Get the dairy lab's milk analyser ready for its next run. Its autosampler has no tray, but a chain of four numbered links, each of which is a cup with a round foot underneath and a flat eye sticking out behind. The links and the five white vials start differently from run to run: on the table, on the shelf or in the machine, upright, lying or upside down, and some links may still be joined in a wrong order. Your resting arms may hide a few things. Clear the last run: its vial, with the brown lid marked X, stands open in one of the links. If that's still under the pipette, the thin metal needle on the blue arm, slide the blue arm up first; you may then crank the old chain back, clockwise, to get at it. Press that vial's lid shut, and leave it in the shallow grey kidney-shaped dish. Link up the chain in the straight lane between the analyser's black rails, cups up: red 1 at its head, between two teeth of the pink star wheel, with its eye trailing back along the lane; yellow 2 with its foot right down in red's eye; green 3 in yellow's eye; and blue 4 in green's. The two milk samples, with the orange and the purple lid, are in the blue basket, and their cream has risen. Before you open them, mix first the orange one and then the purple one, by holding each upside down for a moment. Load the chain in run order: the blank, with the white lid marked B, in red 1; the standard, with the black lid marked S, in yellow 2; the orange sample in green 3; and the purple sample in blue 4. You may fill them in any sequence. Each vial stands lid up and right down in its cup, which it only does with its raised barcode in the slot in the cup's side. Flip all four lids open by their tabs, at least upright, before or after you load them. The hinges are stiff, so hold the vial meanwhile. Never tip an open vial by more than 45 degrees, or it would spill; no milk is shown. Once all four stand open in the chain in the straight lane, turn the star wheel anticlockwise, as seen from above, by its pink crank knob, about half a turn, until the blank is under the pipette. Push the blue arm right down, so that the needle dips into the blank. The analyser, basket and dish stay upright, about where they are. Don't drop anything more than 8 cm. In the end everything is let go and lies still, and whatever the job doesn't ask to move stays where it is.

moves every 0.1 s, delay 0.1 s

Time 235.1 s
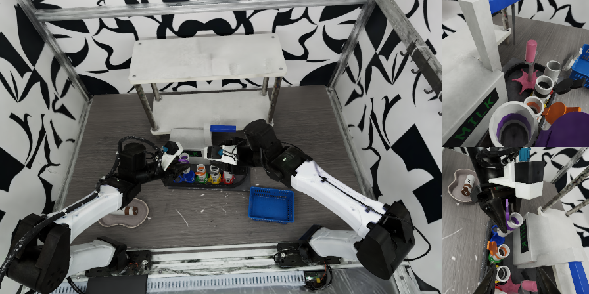C559 R490675345422554531512464592044 L468698354578541547551502414032

R524525518464543488500 L499520503501496498490
R524524517466544488500 L498523500499497499490
R521522517470544488500 L498515500500497499490
R518520517474544488500 L497507501501497499490
R510516518480537489500 L498500502502497499490
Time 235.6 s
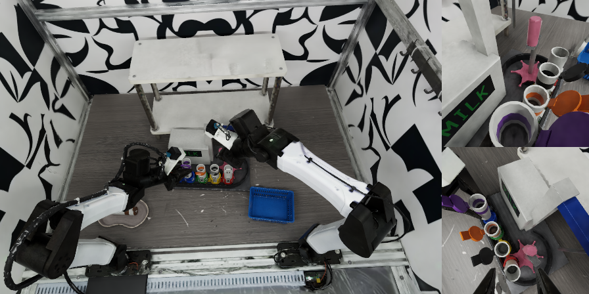C559 R497682355450578538555495583044 L468706354578542546551500414032

R503513518485531491500 L497500502502497499490
R502508510491520494500 L497501502502497499490
R503504503495512496500 L497501502502497499490
R504500497497506498500 L497501501501497499490
R501498498499504499500 L498501501
